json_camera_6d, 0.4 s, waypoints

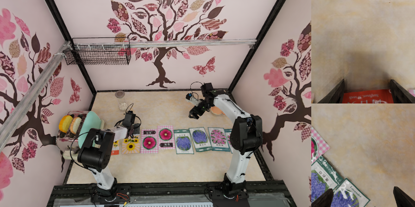R 253 56 947, -31 40 86, 63 -59 50, 93. L -161 170 995, -1 10 100, 100 -1 1, 71. Camera 888, -1 -64 -77
{"right": {"position": [0.253, 0.056, 0.947], "rotation": [-0.710, -0.701, 0.067, 0.631, -0.591, 0.503], "gripper": 0.093}, "left": {"position": [-0.161, 0.170, 0.995], "rotation": [-0.012, -0.995, 0.099, 1.000, -0.011, 0.008], "gripper": 0.071}}

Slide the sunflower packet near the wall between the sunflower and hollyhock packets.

{"right": {"position": [0.252, 0.056, 0.947], "rotation": [-0.710, -0.701, 0.067, 0.630, -0.590, 0.504], "gripper": 0.094}, "left": {"position": [-0.163, 0.148, 0.976], "rotation": [-0.025, -0.997, 0.077, 1.000, -0.025, 0.006], "gripper": 0.072}}
